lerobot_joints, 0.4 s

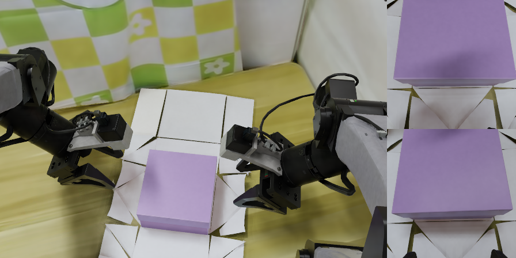R joints -20 61 34 -59 -44 -86, 181 -164 89, 27 65 -71, 92 -39 -1, 60. L joints -16 106 73 -63 43 99, 267 35 86, -26 -63 -73, -92 39 0, 57. Camera -125 0 726, 55 -15 -82, -26 -97 0
{"right_j1.pos": -20.2, "right_j2.pos": 60.9, "right_j3.pos": 33.6, "right_j4.pos": -59.2, "right_j5.pos": -44.4, "right_j6.pos": -85.6, "right_grip.pos": 65, "left_j1.pos": -16.3, "left_j2.pos": 105.9, "left_j3.pos": 73.3, "left_j4.pos": -62.7, "left_j5.pos": 43.3, "left_j6.pos": 99.2, "left_grip.pos": 62}

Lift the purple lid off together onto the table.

{"right_j1.pos": -20.2, "right_j2.pos": 60.9, "right_j3.pos": 33.6, "right_j4.pos": -59.2, "right_j5.pos": -44.4, "right_j6.pos": -85.6, "right_grip.pos": 66, "left_j1.pos": -16.5, "left_j2.pos": 105.8, "left_j3.pos": 73.0, "left_j4.pos": -62.7, "left_j5.pos": 44.8, "left_j6.pos": 98.5, "left_grip.pos": 63}
